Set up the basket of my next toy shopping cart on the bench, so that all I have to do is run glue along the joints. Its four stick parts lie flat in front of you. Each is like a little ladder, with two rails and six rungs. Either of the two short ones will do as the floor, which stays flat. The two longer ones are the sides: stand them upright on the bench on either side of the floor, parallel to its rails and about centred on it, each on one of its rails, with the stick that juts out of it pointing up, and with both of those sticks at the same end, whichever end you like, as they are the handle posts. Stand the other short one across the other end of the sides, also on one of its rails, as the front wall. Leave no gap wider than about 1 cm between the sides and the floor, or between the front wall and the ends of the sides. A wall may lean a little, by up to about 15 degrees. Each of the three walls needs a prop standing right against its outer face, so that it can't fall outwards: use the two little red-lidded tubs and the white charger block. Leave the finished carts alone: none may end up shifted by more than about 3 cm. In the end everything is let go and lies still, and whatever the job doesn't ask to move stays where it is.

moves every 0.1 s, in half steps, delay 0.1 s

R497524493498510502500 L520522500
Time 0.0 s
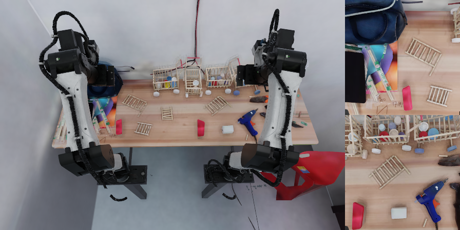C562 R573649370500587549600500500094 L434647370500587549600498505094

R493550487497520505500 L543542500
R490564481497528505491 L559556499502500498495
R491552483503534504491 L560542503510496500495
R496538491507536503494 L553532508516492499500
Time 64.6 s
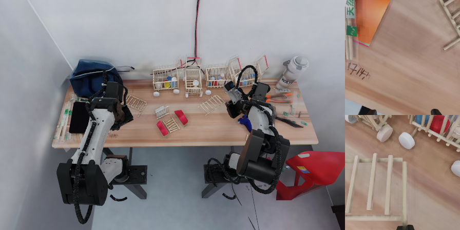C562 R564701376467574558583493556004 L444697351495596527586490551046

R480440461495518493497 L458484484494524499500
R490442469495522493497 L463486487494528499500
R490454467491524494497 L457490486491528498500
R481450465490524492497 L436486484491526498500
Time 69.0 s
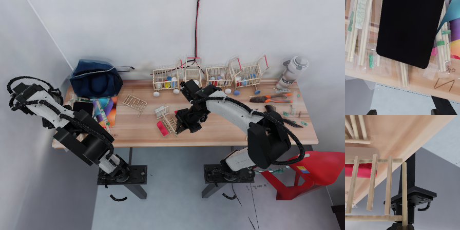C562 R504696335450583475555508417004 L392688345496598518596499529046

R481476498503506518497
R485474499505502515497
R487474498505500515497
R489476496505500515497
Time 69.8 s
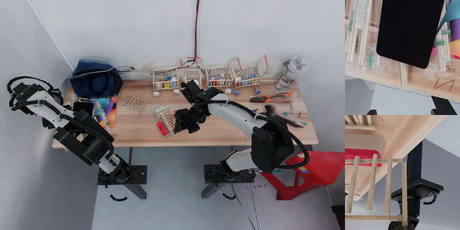C562 R502693335444580478552513416004 L392688345496598518596499529046

R500500500
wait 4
R507504507499500496497
R513506514497502493497
R510516519494502489497
R505522524491502487497
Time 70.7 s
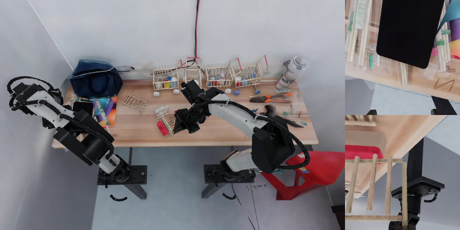C562 R502693335444580478551512415004 L392688345496598518596499529046

R502520520492500489497
R500516520494498491497
R498512519494498491497
R497512517494496491497
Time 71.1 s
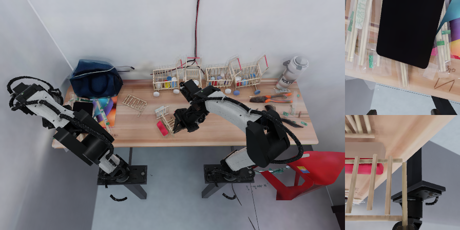C562 R502696337446580475551507414004 L392688345496598518596499529046

R497514515494496491497
R496514511494494491497
R498510509497494493497
R497510507497494493497
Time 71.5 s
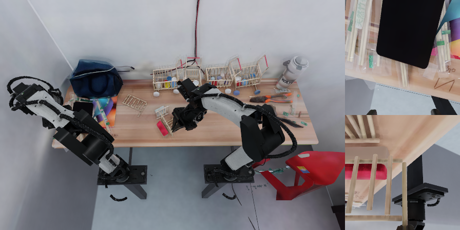C562 R500698339448581473551504414004 L392688345496598518596499529046

R497510505497494493497
R497510505497494493497
R498508502497494494497
R500506502499494494497
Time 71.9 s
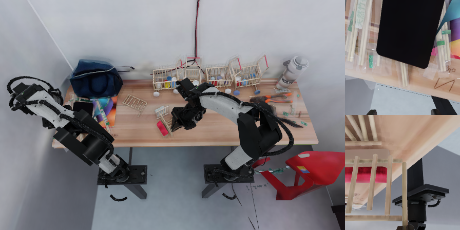C562 R500699339448581472551503414004 L392688345496598518596499529046

R500504502499494494497
R500504502499494494497
R500504502499494494497
R504504499499496494497
R507506497497496494497
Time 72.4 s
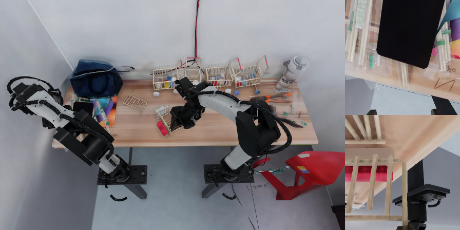C562 R499699340449581471553503415004 L392688345495598518596499529046

R509504496497498494497
R508504498
R506502501
hold
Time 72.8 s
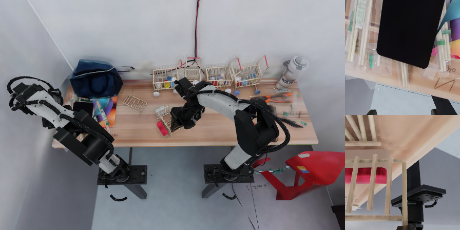C562 R500699339451581469554500416004 L392688345495598518596499529046

hold
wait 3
R496504501
R494508499498500498497
R492512502497498496497
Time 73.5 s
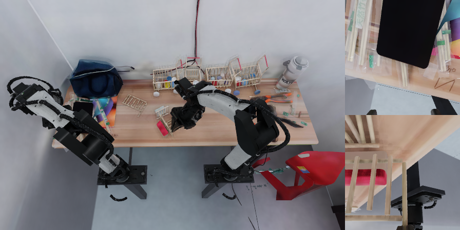C562 R500699339452582469554500416004 L392688345495598518596499529046

R491514504495498497497
R489514504
R490512500495498497497
R492508500
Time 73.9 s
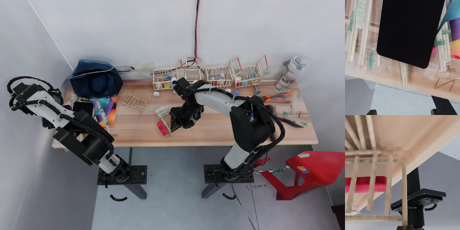C562 R499701340453582467554497416004 L392688345495598518596499529046

R494506499
R497506496
R499502496
R499502496
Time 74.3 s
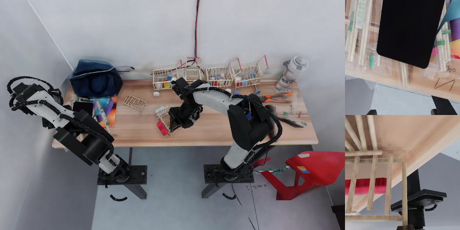C562 R499702340454582466555496416004 L392688345495598518596499529046

R499502496
R499502496
R499502496
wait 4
R498504498
R496508499
R496510499
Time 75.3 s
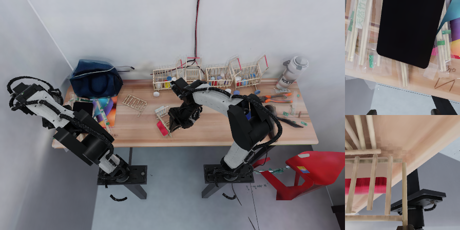C562 R498702339454582466555496417004 L392688345495598518596499529046

R496512501
R496510503
R497510505
R497508505
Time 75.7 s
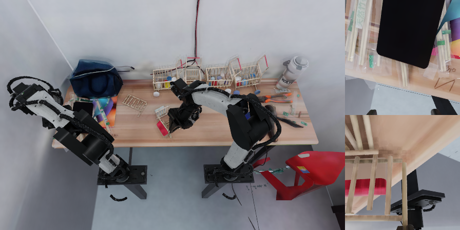C562 R498702339455582465556495417004 L392688345495598518596499529046

R497508505
R497506505500502500528
R497508505500502500528
R497506505500502502519
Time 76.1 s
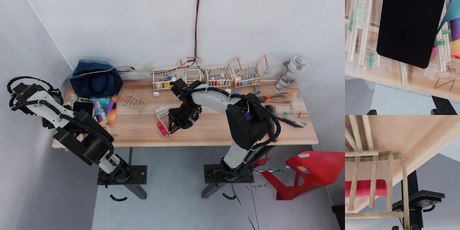C562 R498703339455582464556495417030 L392688345495598518596499529046

R496502503
hold
hold
R502488500503502504500
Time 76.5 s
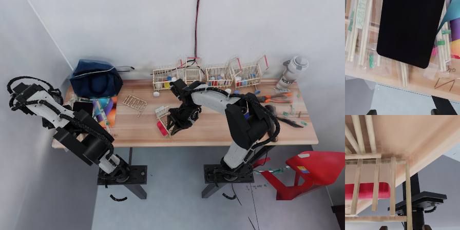C562 R498704340454582465555495417030 L392688345495598518596499529046

R502480502507502505500
R505462503512502510500
R505444507519504515500
R504430511525504515500
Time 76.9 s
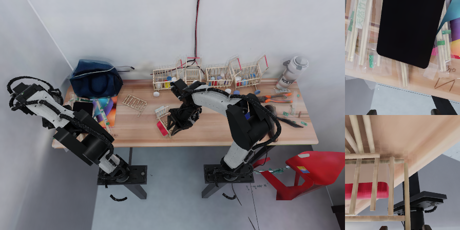C562 R498701339453582468555499417030 L392688345495598518596499529046

R501426514527502515500
R487434527531500504500
R473442538533496494500
R455450550537492481500
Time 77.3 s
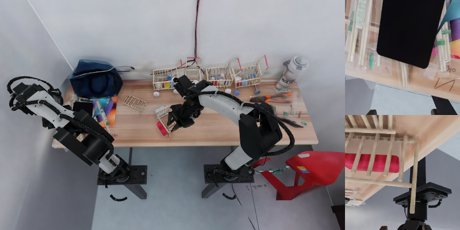C562 R496693342449583479555512417030 L392688345495598518596499529046

R449464551537490468500
R460490544532492457500
R477500539533492451500
R490500534535494450500
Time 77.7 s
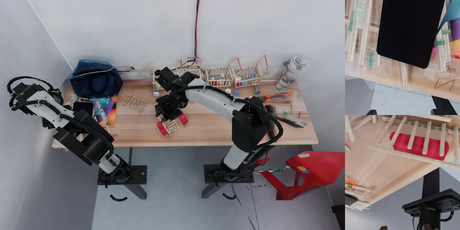C562 R485690349462592491564519425030 L392688345495598518596499529046

R494496534537492450500
R498496533539492450500
R499496535539492450500
R501496536541494449500
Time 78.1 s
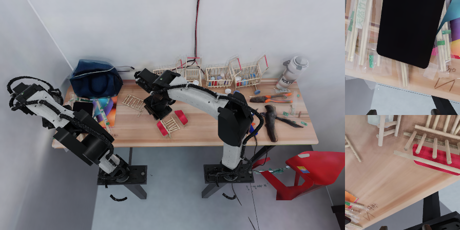C562 R480691353481598506572518433030 L392688345495598518596499529046

R501494538543494451500
R503492538543494451500
R503488538545492450500
R502486540548492452500
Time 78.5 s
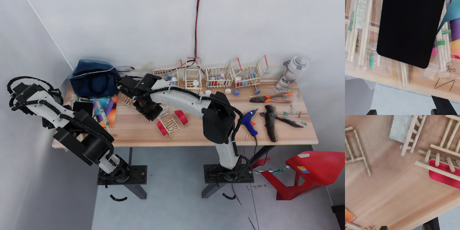C562 R476692356497598521578515439030 L392688345495598518596499529046

R504484540548492452500
R504482542550492452500
R502480542550492452500
R499490545550492454500
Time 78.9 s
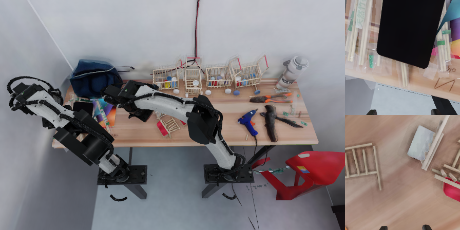C562 R470693361514589543584512447030 L392688345495598518596499529046

R495502546551492456500
R493522546547494458500
R487536547544494463500
R486538543541494468500
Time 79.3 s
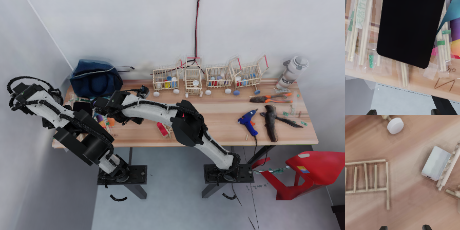C562 R467700366526576559588506452030 L392688345495598518596499529046

R484530542536494475500
R479518539531494484500
R476508535529496490500
R479504530527496493500
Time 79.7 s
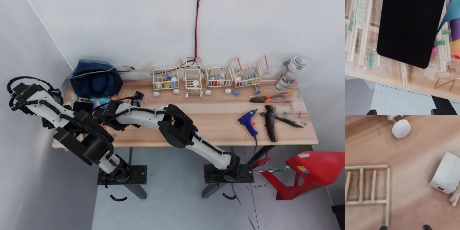C562 R465708369533567567589501455030 L392688345495598518596499529046

R483502526523496493500
R486500521521496494500
R486498521519496494500
R485496519519496494500
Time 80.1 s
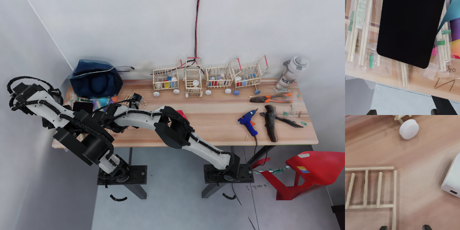C562 R463711371533563570590502456030 L392688345495598518596499529046

R485496519517496495500
R485498519517496493500
R489494516515496493500
R493490516515496493500
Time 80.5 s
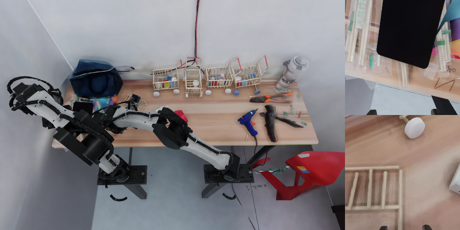C562 R462713372533561572590502456030 L392688345495598518596499529046

R496486513513498493500
R496484511513498495500
R496484511511498496500
R500486510511498494500
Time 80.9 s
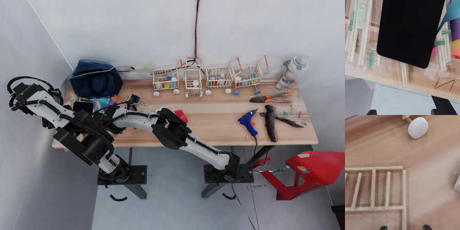C562 R461713373533560573590503456030 L392688345495598518596499529046

R500488508509498494500
R503492506507498495500
R504494501503498493500
R506498499
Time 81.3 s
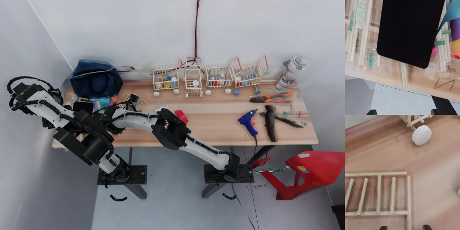C562 R461712374533556576590505457030 L392688345495598518596499529046

R506500499
R506500499
R504502497
R504502497
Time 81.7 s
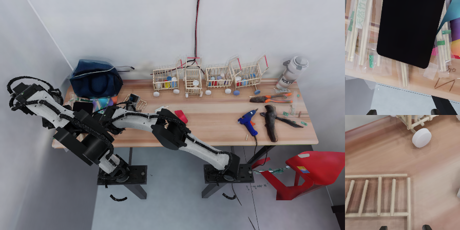C562 R461711374534556576590504457030 L392688345495598518596499529046

hold
hold
hold
hold
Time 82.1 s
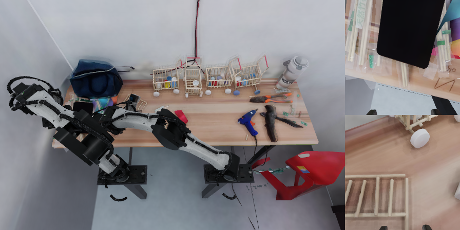C562 R461712374534555576590503457030 L392688345495598518596499529046

R501516504498500498500
R503526506497500496500
R503528506
R504528509497500496500
R502526512
R503528514498502498500
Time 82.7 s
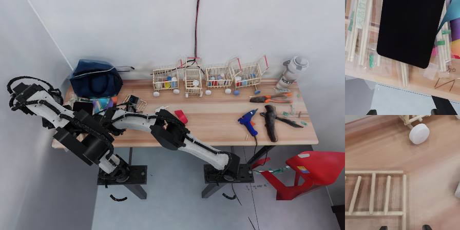C562 R462715374536555575591499458030 L392688345495598518596499529046

R502530512
R501528514
R499522516500504502500
R499520516
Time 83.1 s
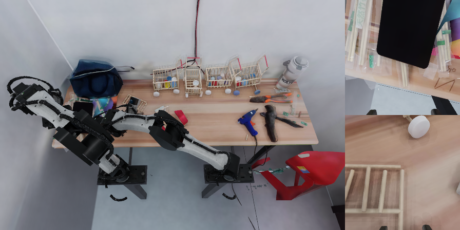C562 R462718374537555575591496458030 L392688345495598518596499529046

R499518516
R505506513
R503498514501504506500
R503498514501504506500
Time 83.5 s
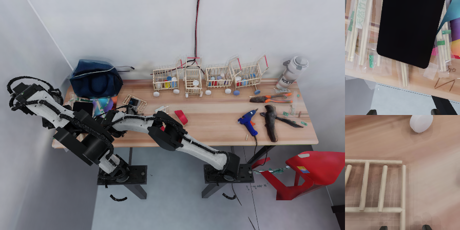C562 R462721374538555575590495458030 L392688345495598518596499529046

R503496514501504506500
R500496512501502506500
R497496507
R494498501
R496498499
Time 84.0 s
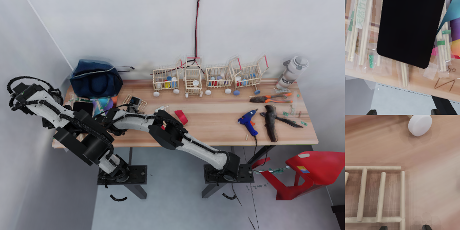C562 R463721376538555574590497456030 L392688345495598518596499529046

R498496498
R497496496
R497496494
R497496494
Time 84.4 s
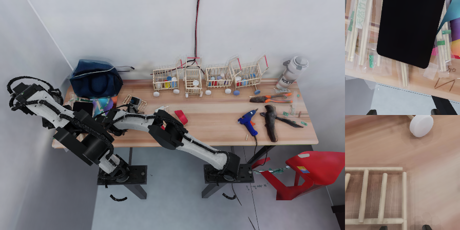C562 R463721376538554575590497456030 L392688345495598518596499529046

R497496496
R497496496
R497496496
R499496496
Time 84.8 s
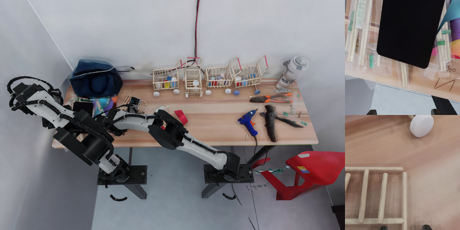C562 R463721376538554575590497457030 L392688345495598518596499529046

R500496498
hold
hold
hold
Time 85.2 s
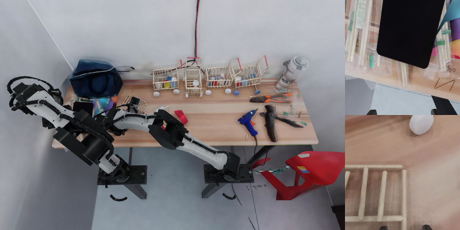C562 R463721376537556574590497457030 L392688345495598518596499529046

hold
R498502502
R498508502500502498500
R498508502500502498494
R498508502502502498494
R504514499501500494472
R508518498500500492475
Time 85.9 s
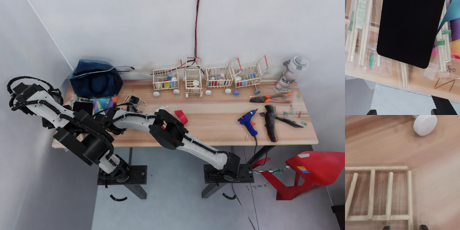C562 R461720376536557574590500456016 L392688345495598518596499529046

R510518498500502492492
R510518500500502492500
R508516500500502492500
R508514500500500492500
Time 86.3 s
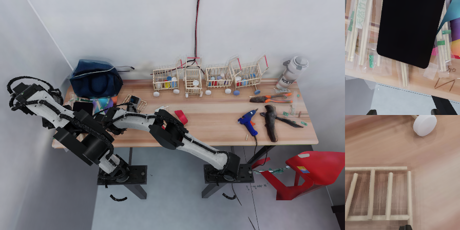C562 R461719376536556574590500456000 L392688345495598518596499529046

R508502498501500496500
R508486498
R515458495500502502500
R521430492497502507500
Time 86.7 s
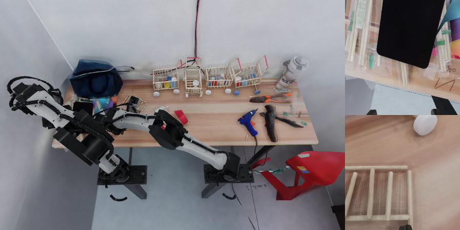C562 R461720376537556574590499457000 L392688345495598518596499529046

R538390485492502512500
R543352478488504521500
R552328474483504526500
R558330473479506527500
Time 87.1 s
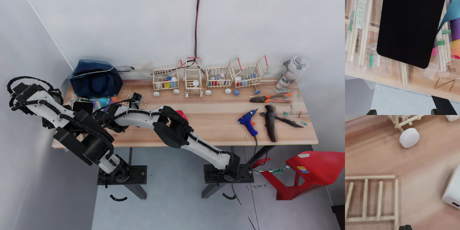C562 R466704373534562571589503455000 L392688345495598518596499529046

R567364469470504522500
R569394466465504517500
R564436463459502518500
R558460462456502523500
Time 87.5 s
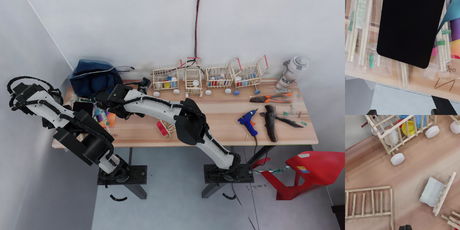C562 R474685370528574561587508451000 L392688345495598518596499529046

R552480462453502529500
R544486463452502536500
R532488465455504541500
R520488468456504547500
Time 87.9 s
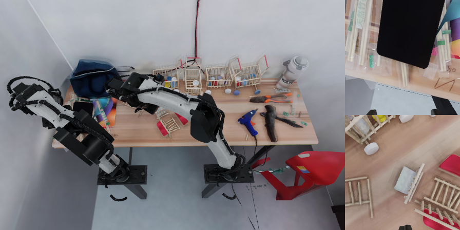C562 R485684365523588541583504445000 L392688345495598518596499529046

R510488469459504553500
R506486470462502554500
R505484471462502556500
R501482471464502558500
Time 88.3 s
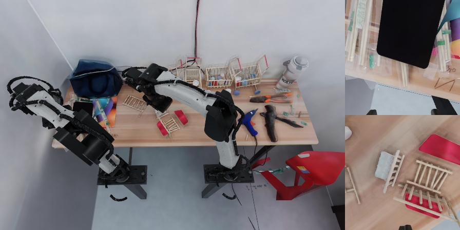C562 R491685361509598519578505437000 L392688345495598518596499529046

R499482472465504560500
R499480472467504561500
R497476474469504563500
R495474474469504563500
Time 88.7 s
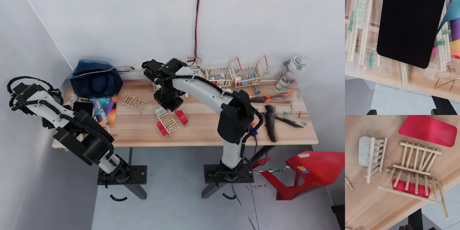C562 R497685357492600502572507431000 L392688345495598518596499529046

R493472475472504565500
R495472474472504565500
R499474474476504564500
R501472473478504563500
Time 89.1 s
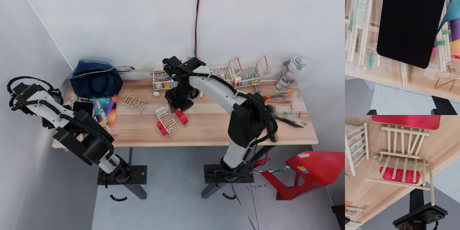C562 R502685353469594483562507422000 L392688345495598518596499529046

R512478469485500558500
R524484467492498553500
R526498466500496541500
R521504473506494533500
